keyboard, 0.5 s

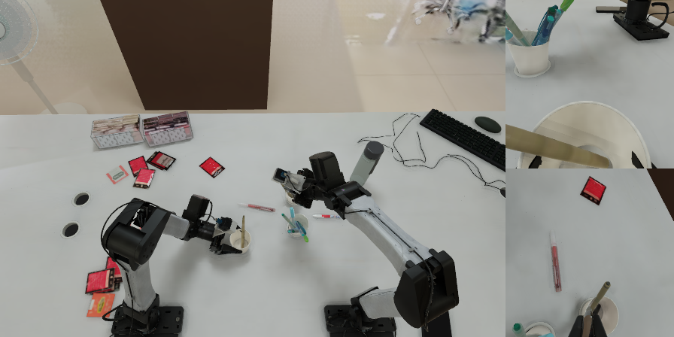R 110 777 472, -53 69 49, 35 -35 87, 8. L -39 935 354, 93 30 -20, -20 -1 -98, 63. Camera 976, 0 82 57, 100 0 0

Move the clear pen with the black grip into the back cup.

R> d41 f9 w21 k1 j1 x6 L> x2
